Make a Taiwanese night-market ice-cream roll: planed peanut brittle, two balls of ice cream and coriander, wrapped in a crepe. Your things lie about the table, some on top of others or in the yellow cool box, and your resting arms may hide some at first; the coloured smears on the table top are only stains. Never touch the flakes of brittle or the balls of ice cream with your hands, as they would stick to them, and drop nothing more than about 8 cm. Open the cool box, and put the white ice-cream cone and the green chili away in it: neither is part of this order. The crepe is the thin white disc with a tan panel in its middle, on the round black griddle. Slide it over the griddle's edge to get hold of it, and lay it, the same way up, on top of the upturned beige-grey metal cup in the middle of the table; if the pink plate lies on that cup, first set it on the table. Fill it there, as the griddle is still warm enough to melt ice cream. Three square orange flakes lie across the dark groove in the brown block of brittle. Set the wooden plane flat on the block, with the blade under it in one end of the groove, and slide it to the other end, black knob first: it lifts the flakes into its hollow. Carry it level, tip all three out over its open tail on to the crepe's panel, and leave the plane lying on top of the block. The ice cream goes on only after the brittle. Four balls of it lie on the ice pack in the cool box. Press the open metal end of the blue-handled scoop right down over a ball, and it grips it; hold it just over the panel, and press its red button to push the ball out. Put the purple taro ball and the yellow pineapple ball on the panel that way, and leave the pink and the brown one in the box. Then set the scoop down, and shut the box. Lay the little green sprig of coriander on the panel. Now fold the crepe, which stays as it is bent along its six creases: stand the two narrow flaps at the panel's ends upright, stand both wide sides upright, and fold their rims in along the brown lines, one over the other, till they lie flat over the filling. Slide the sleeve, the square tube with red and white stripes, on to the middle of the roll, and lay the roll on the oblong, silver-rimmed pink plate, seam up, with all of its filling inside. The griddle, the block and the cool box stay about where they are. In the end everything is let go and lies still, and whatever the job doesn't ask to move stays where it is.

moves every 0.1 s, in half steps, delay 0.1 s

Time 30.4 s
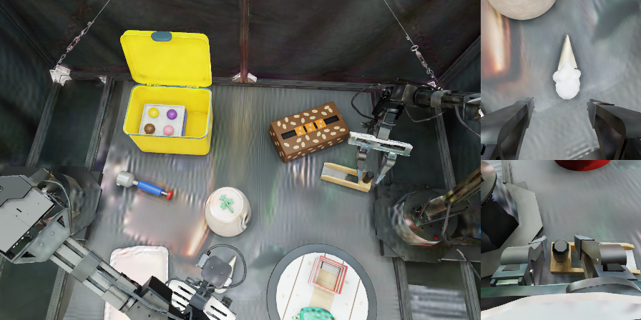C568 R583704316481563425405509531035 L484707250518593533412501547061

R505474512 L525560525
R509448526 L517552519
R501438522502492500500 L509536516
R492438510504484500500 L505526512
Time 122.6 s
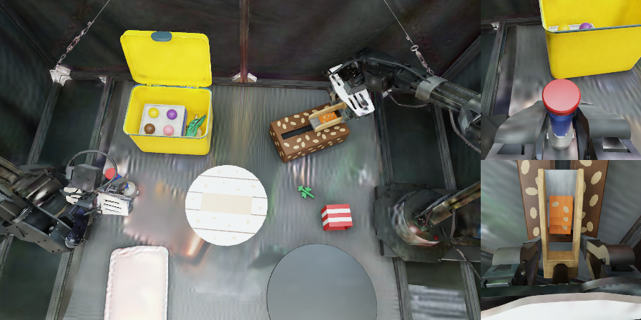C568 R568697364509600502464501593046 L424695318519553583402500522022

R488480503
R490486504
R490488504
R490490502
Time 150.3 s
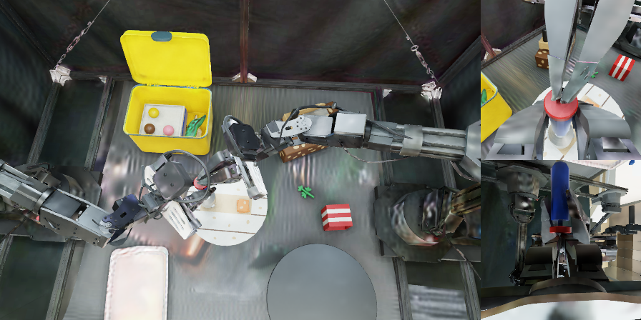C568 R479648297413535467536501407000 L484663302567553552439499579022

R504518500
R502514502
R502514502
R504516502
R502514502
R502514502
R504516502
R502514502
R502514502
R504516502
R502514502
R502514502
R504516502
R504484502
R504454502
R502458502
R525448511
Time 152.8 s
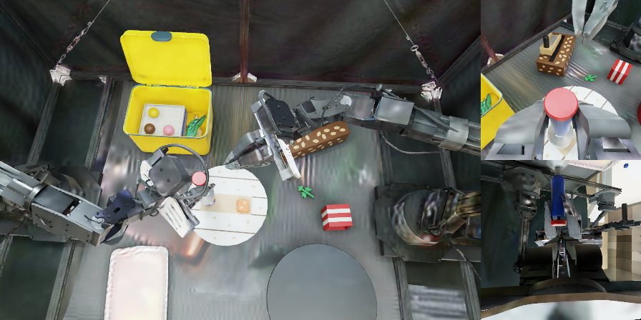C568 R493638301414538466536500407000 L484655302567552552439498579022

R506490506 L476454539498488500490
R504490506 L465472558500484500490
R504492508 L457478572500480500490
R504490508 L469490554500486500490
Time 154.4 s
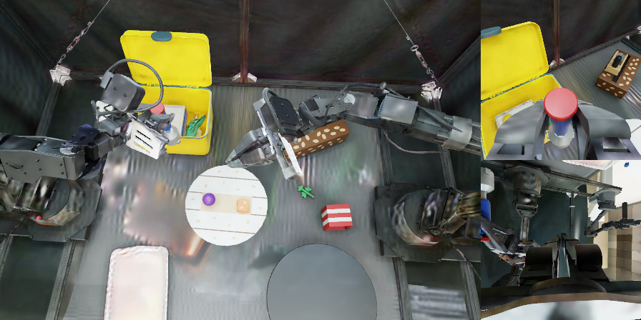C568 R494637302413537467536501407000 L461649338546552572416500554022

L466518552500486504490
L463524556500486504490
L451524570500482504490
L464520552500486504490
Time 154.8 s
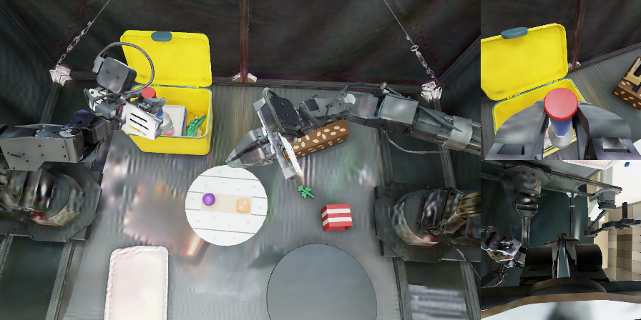C568 R494637302413537467536501407000 L454650347539552576411501546022

L466520550500488504490
L463524556500488506490
L455524566500484504490
L462520552500486504490
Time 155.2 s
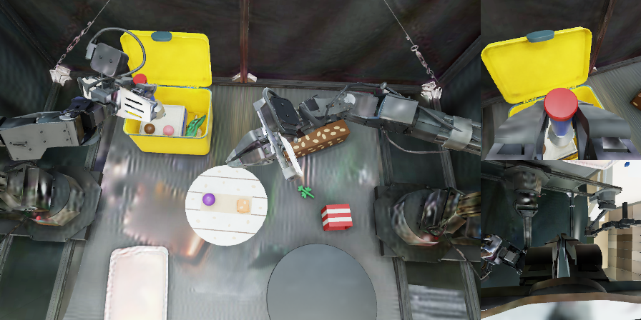C568 R494637302413537467536501407000 L448652357532552579407501538022

L472518541500490504490
L478518535500492506490
L476520535500492506490
L477520531500492506490
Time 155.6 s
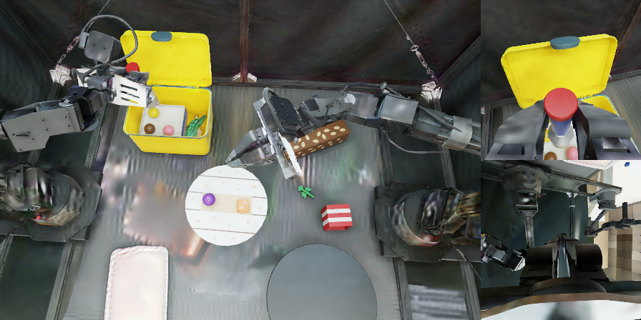C568 R494637302413537467536501407000 L443652365527552581405502530022

L485520525498496506490
L489520521498496506490
L489522519498496506490
L491522516498496506490
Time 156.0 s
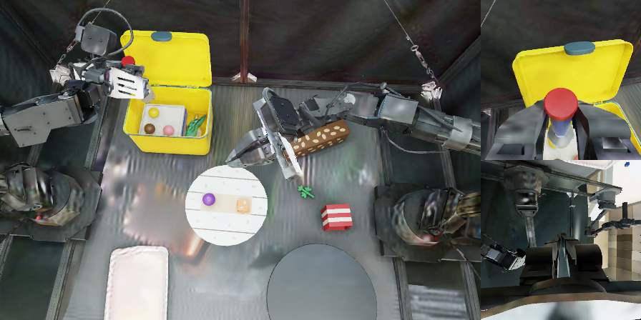C568 R494637302413537467536501407000 L440653369524551582404501527022

L491520516498496506490
L491522516498496506490
L495520512
L496518506
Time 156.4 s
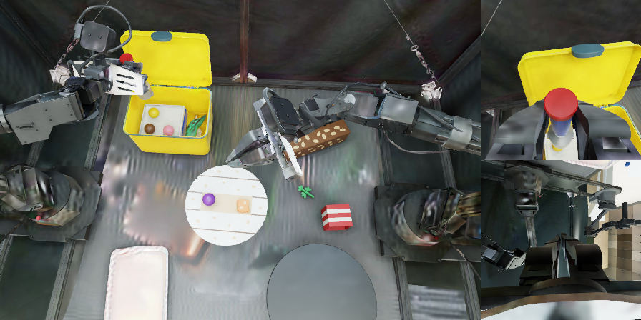C568 R494637302413537467536501407000 L439653371521552583403501524022

L498518504
L500518502
L500518502
L500518502
L500518502
L500518502
L498514502
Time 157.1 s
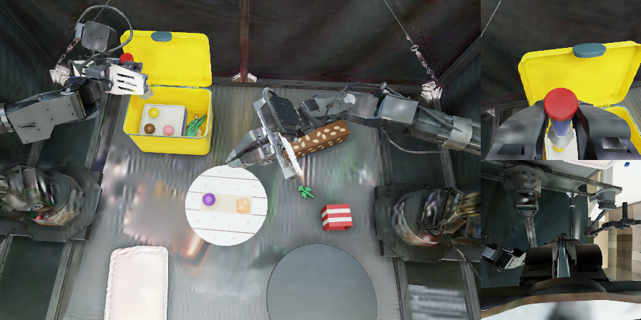C568 R494637302413537467536501407000 L438654371521552583403500524022

L498508502
L498506502
hold
hold
hold
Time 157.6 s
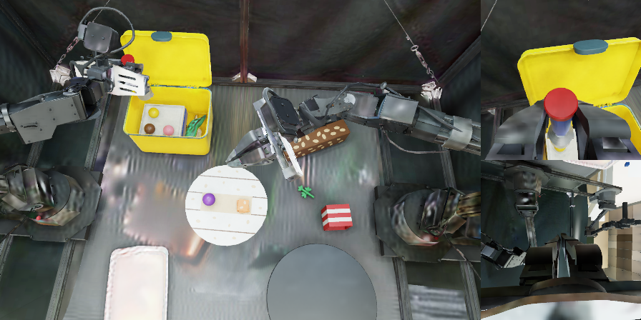C568 R494637302413537467536501407000 L438655372520552583403499524022

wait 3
L500530500498500498490
L500560500
L500554500
L500556500498500498490
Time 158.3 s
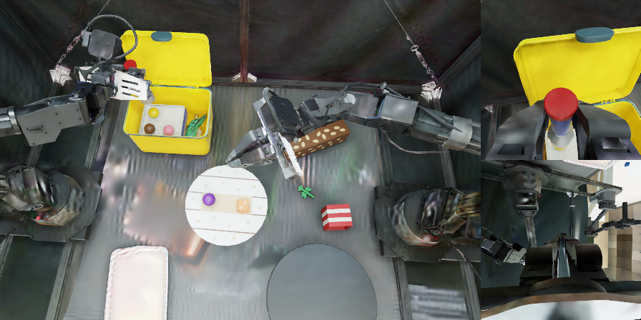C568 R494637302413537467536501407000 L438661372520553582403500524022

L502560500498500496490
L500554500
L500544500
L500538498
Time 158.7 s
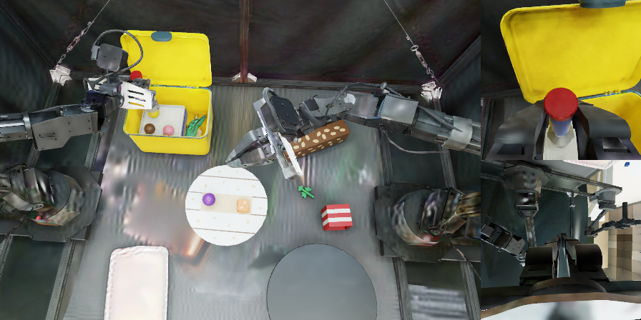C568 R494637302413537467536501407000 L439671372521554582403502524022

L498526498
L498522498
L500522498
L500522500
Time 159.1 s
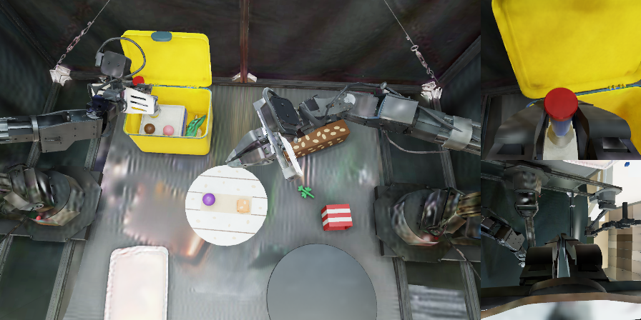C568 R494637302413537467536501407000 L438676372521554582403501525022

L500516500
L498514500
L498514498
L498516498
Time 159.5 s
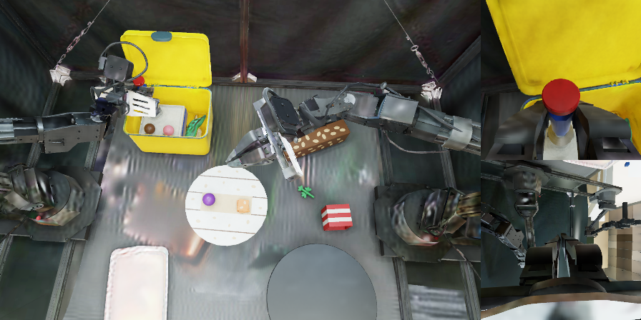C568 R494637302413537467536501407000 L439679372522554582403501525022

L498518498
L498518498
L498510498
L498504498
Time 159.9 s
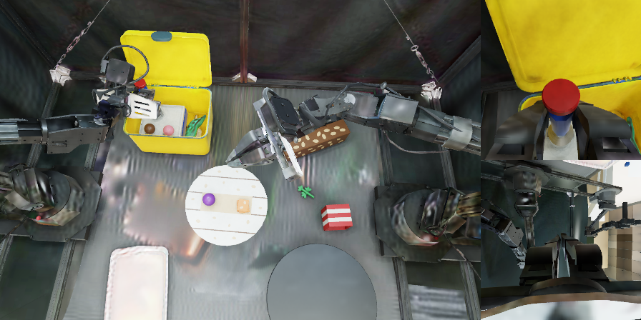C568 R494637302413537467536501407000 L439681372522554582403501525022

hold
hold
hold
hold
hold
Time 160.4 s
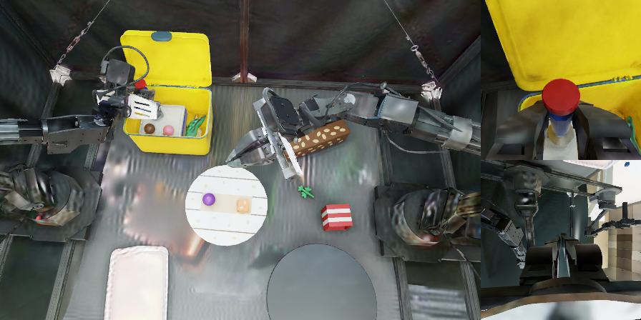C568 R494637302413537467536501407000 L439681372521554581403501525022

hold
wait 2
R518502497 L500470500
R536506492 L500440500
R552504491 L504412500
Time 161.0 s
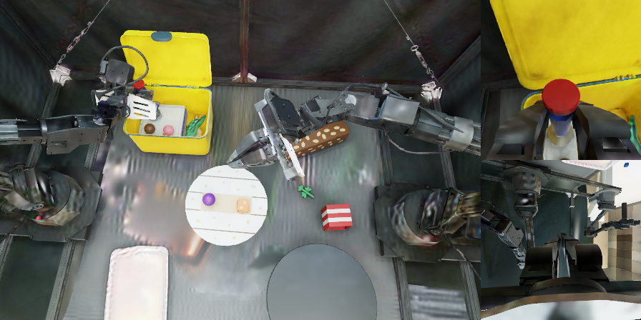C568 R495638301413537467536501407000 L437680371520555581403500524022

R538502496 L508428502500500494490
R518502499 L518428491500506494490
R506504498 L523420483500510494490
R502504498 L529408479502512494490
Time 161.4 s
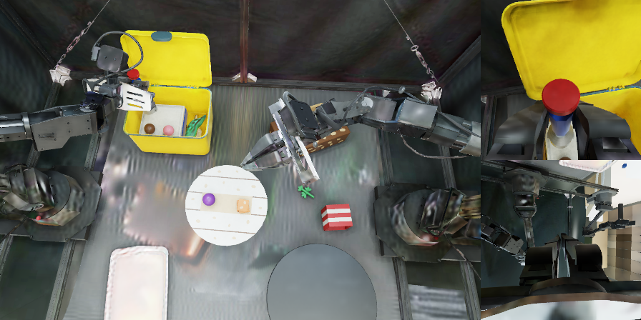C568 R501638300413537467536501407000 L438670371521556580403499525022

L525432483502510494490
L533442470502512494490
L544444458502516494490
L555438443502522494490
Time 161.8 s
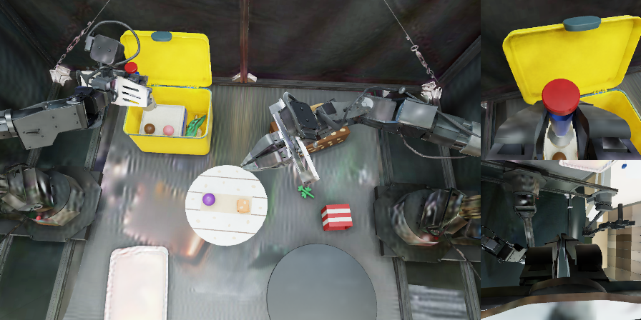C568 R501638300413537467536501407000 L441660367525556579405500530022

L542452460502516496490
L542464456502514496490
L550472450502516496490
L561476433502520496490
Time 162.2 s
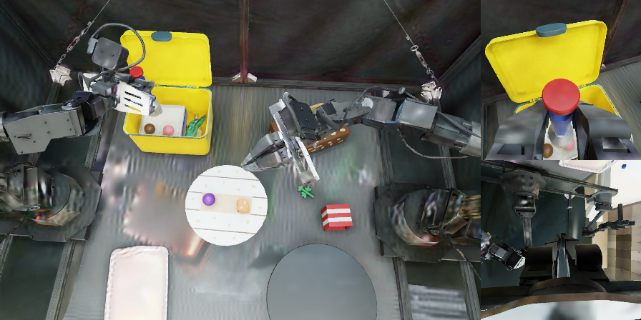C568 R501638300413537467536501407000 L447655359532556577408500538022

L550482452502516496490
L548484452502514496490
L552486447502516496490
L563486433502520496490
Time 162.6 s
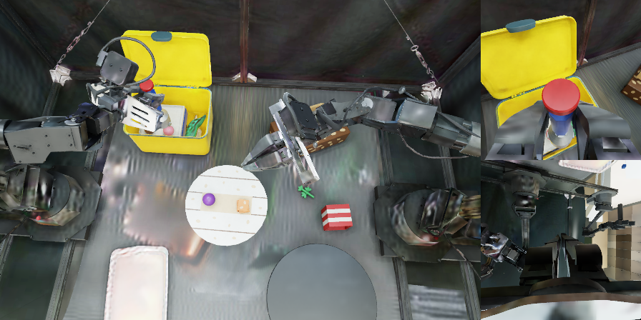C568 R501638300413537467536501407000 L454654350539556574411501546022

L550486450502516496490
L548486452502514496490
L551486445502516496490
L561488431502520498490
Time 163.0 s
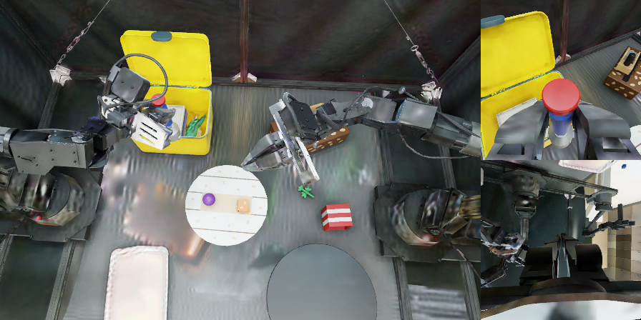C568 R501638300413537467536501407000 L462654341545555570415501553022

L548486448502516496490
L548486450502514496490
L551486443502516496490
L563486431502520496490
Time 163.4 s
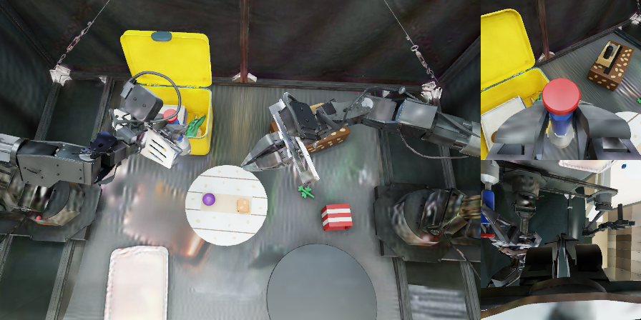C568 R501638300413537467536501407000 L469655332550555566420500560022

L547486446500516496490
L548486448500514496490
L551486441500516496490
L561488427500520496490
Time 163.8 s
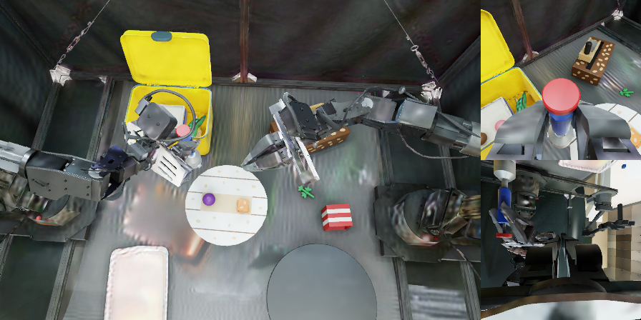C568 R501638300413537467536501407000 L476655323555555562425500567022

L545486446500516494490
L545490446500516494490
L549492444500516494490
L553492437500518494490
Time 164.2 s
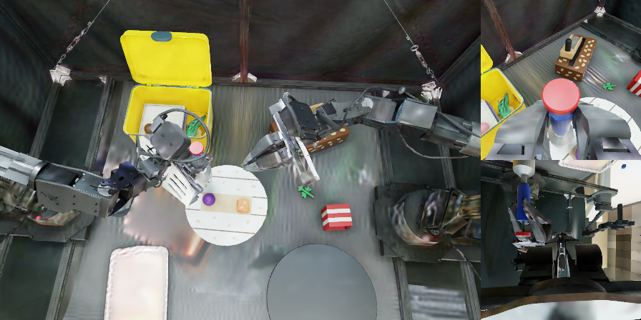C568 R501638300413537467536501407000 L483655314560555557431500573022

L547490444500516496490
L540492454500512494490
L532494462500510494490
L528494467500510494490
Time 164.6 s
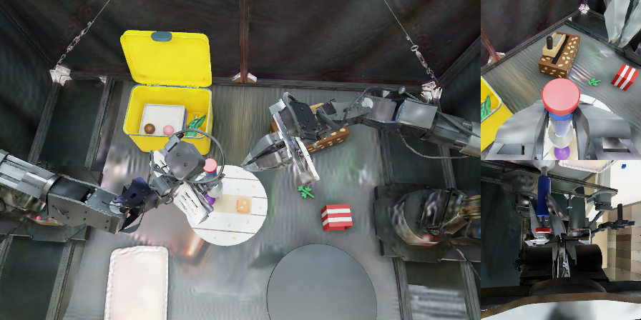C568 R501638300413537467536501407000 L489657306564555553436500577022

L523490475500508494490
L519492479500508494490
L515494483500506496490
L513498485498504496490
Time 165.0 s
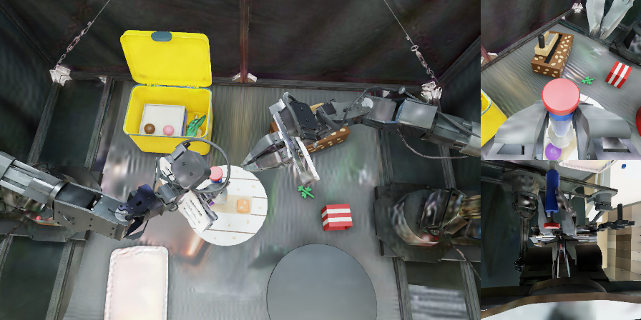C568 R501638300413537467536501407000 L492659303566555551439500579022

L511500485498504496490
L511500485500504494490
L511496485500504496490
L507496488
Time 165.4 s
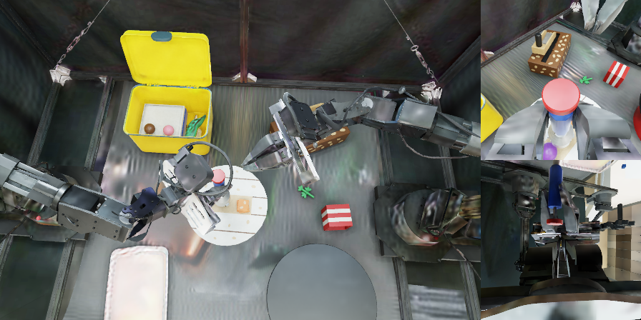C568 R501638300413537467536501407000 L493661302566555550439501579022

L506494492
L506490490
L504490492
L504490492
L506490490
L504490492
L504490492
L504490492
L504490492
L504490492
L504490494
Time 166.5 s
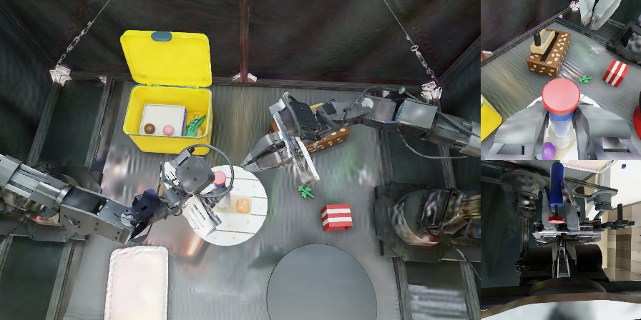C568 R501638300413537467536501407000 L493661302567555550439501580022

L504490496
L502492498
L502492498
L502492498
L502492498
L502492498
L502492498
L502492498
L502492498
L502492500
L502492500
L504500500502498498490
L506510500506496498490
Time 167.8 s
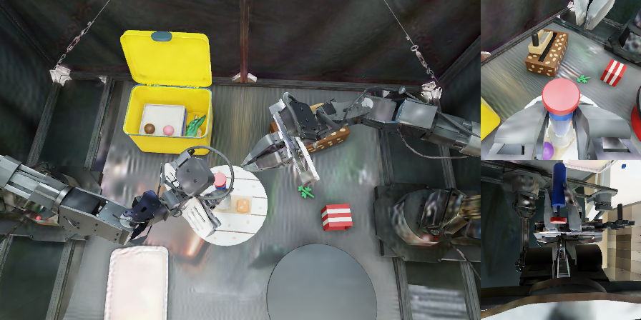C568 R501638300413537467536501407000 L494661301567555550440501580022

R478502491 L504512498504498498490
R453502484 L502514498
R435502473 L500512502
R428502465 L498512502
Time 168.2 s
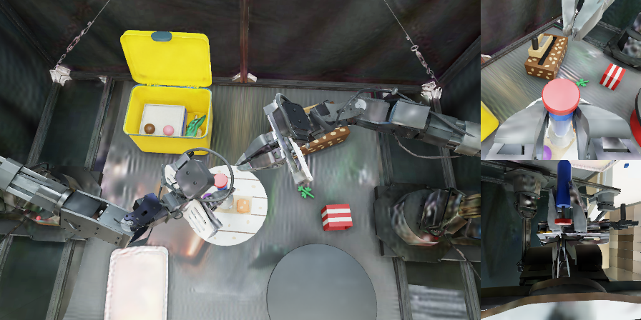C568 R497638300413537468535501406000 L494660301568552551440501580022

R451500476 L498514502
R475510485 L498514502
R490518494 L498514502
R494526496 L498514502
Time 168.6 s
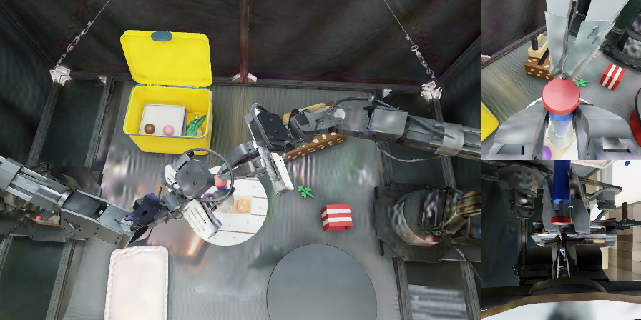C568 R489639297413537467536501407000 L494660301568552551440501580022

R498536494 L498514502
R500536494 L498512502
R500536494 L496510502
R498526494 L498508502
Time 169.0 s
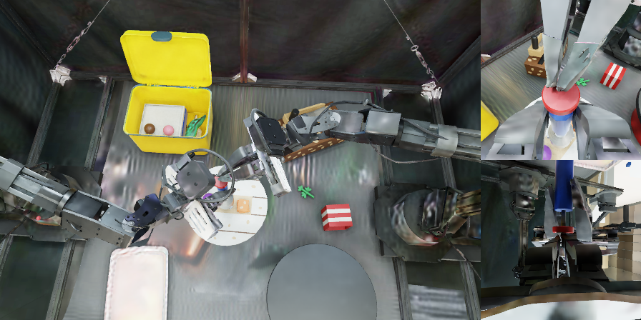C568 R489643297413536468535502406000 L494661301568553551440501580022

R498526494 L498504502
R500530494
R500530494
R500530494
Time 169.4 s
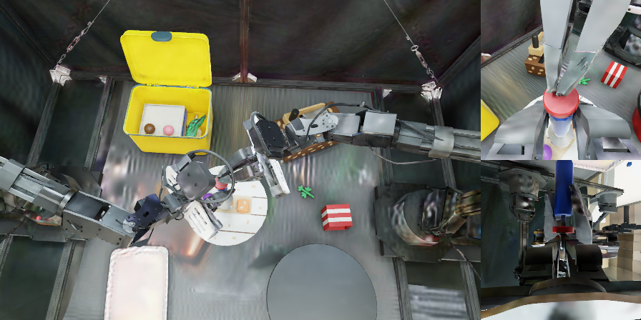C568 R489646297412536468535501406000 L494662301568553551440500580022

R500530494
R500530494
R500526494
R502524492
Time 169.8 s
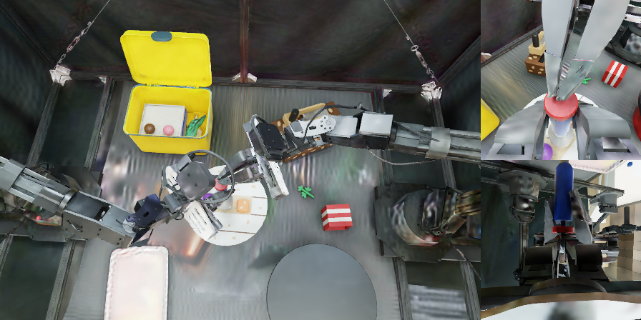C568 R489648297412535468535501406000 L494663301567553551439500580022

R502522494500498494500
R502522492502496494500
R502522492502496494500
R502522494
R500522494
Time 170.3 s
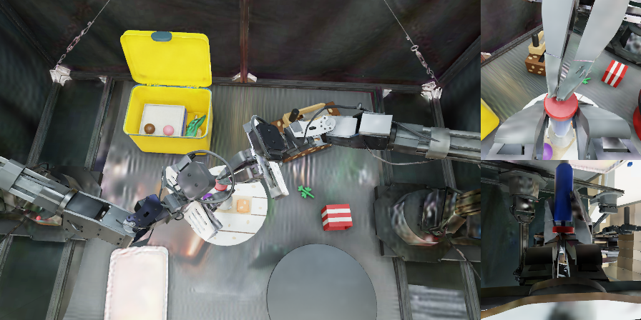C568 R489648297412535468535501406000 L494663301567553551440500580022

R500522494
R502520494
R502520494
R502520494
R500522494
R500522494
R502518494
R502518494
R500516494
R500516494
R502518494
R502518494
R502518494
R502518494
R502518494
R500516494
R502486494
R504456496
R504446496
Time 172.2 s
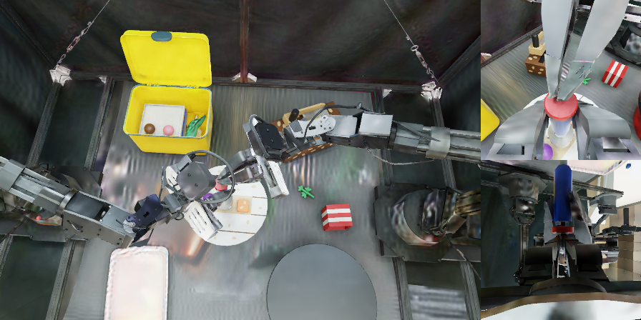C568 R489648297413538467535500406000 L494662301568553551440500580022

R528442509
R553442517502500508500 L498504496
R567446529502502508500 L500502498
R572480531498506496514 L500482498
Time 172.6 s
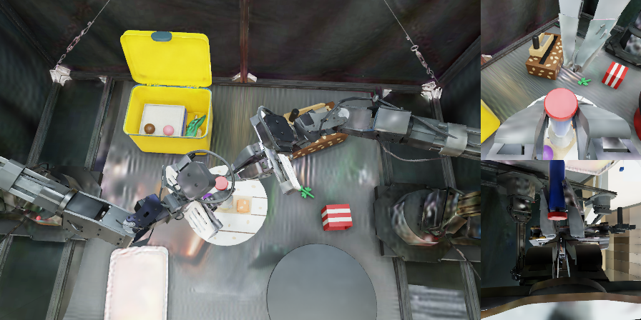C568 R495641297415539466537500407000 L494662301568552552440500580022

R573506526493510486506 L498464500
R553512517493508488500 L498466498
R545526514493510484500 L499458516500492502490
R543542510489514477500 L497446530500486502490
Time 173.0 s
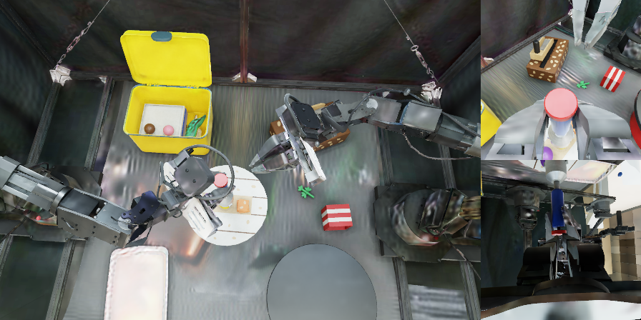C568 R505643301416544468533494406002 L494656301568552552439500579022

R533536510491512480500 L497456530500486502490
R531534511493512482506 L498470550498480500490
R533538510493514480506 L499482566500474502490
R533536510493516480500 L499488572500472502490
